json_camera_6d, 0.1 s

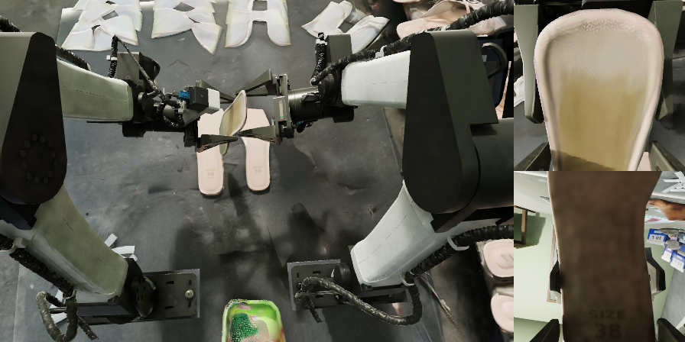R -25 -107 529, -97 9 20, 6 99 -14, 74. L -52 -102 559, 95 -1 30, 5 99 -13, 75. Camera 749, 3 -30 -95
{"right": {"position": [-0.025, -0.107, 0.529], "rotation": [0.214, 0.125, 0.969, 0.065, 0.988, -0.142], "gripper": 0.074}, "left": {"position": [-0.052, -0.102, 0.559], "rotation": [0.297, -0.136, -0.945, 0.050, 0.991, -0.127], "gripper": 0.075}}

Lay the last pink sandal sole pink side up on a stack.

{"right": {"position": [-0.025, -0.107, 0.528], "rotation": [0.213, 0.124, 0.969, 0.065, 0.988, -0.141], "gripper": 0.054}, "left": {"position": [-0.052, -0.102, 0.559], "rotation": [0.298, -0.134, -0.945, 0.050, 0.991, -0.125], "gripper": 0.060}}
